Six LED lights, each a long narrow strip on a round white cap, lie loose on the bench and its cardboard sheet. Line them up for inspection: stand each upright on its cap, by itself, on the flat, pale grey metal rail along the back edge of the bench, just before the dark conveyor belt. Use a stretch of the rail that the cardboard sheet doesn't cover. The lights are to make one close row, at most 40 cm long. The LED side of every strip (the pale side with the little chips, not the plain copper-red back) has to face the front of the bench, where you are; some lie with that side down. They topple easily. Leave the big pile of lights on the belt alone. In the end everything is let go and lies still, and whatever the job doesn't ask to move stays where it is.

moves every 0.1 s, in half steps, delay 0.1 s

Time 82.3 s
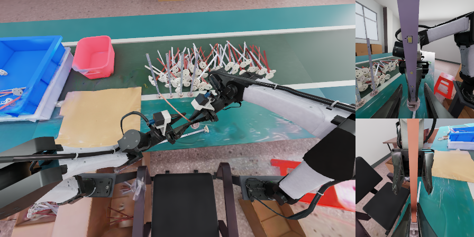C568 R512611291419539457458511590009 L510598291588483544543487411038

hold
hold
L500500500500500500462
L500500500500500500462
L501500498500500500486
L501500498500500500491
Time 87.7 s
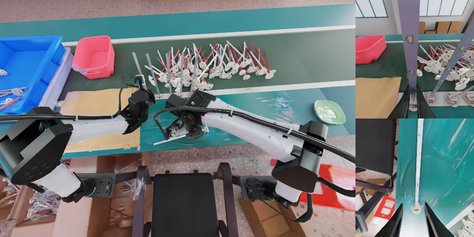C568 R515636287505600499472503596038 L459624347495525597600501505010

R502502510505504498500 L494508515
R500502509505504498500 L494510511
R501502507 L496512507
R499502506 L496514507
L495508506
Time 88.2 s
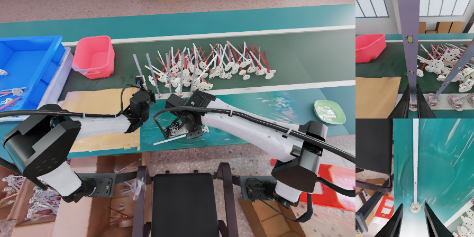C568 R516636288506600502474500597038 L459627349494524597600500506010

L495506506
L495506504
L495506504
L495506504
L495506504
L494506503
L495506502
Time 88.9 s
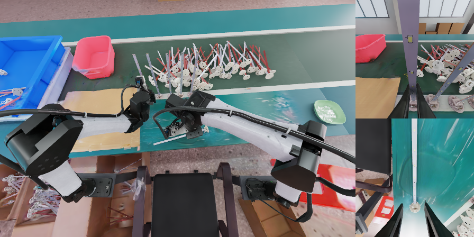C568 R516636288506600502474500597038 L459627349494523597600500507010

L495506502
L497506501
L498506499
L498506499
L498504499
L498504499
L498506499
L498504499
L498504499
L498504499
L498504499
R508530502 L498504499500500500530
R518558505 L498504499500500500530
R530556495496498495500 L501502498500500500520
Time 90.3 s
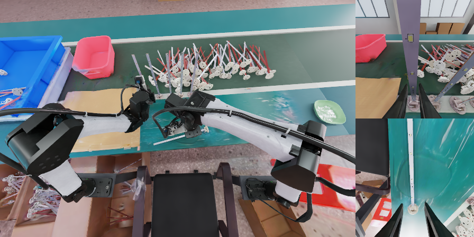C568 R513638290503600504474497597038 L458628350493524597600500507028

R535556489493498492500 L507484474
R525558495496498495500 L510476451
R525548495497500494500 L507474456
R529544493494500490500 L513452455507498495500
R528540494495500493500 L506444458510496494500
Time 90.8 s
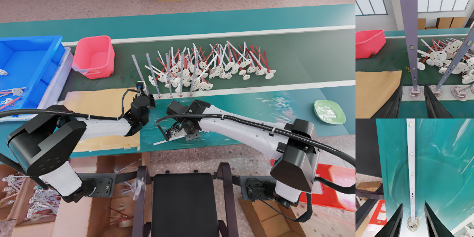C568 R514648289503600504473497596038 L458632345494527596600502505038

R525540495495500493500 L502448454510494494500
R529534493495500493500 L500454466509494496500
R526526493495500493500 L498456470507494495500
R526518493495500493500 L497458471507494495500
R525514495495500493500 L499458472507496495500
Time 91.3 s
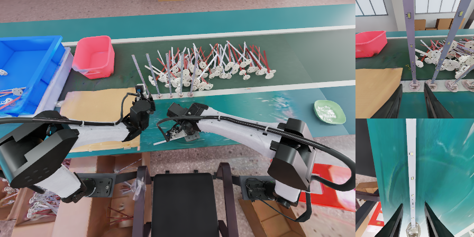C568 R514651289503600504473497596038 L459630339494527596600502505038

R525514495495500493500 L501460473507496495500
R525514495495500493500 L498462474507496495500
R522514496497500494500 L498460474507496495500
R517508498 L498460474509496496500
R511504501 L500462479509496496500
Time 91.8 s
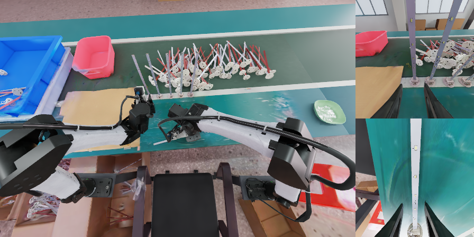C568 R516653288505600503473499596038 L459629335494527596600502505038

R504500502 L498464486506496497500
L498464490507496495500
L500462491507496495500
L500462491509496496500
L499462493509496496500
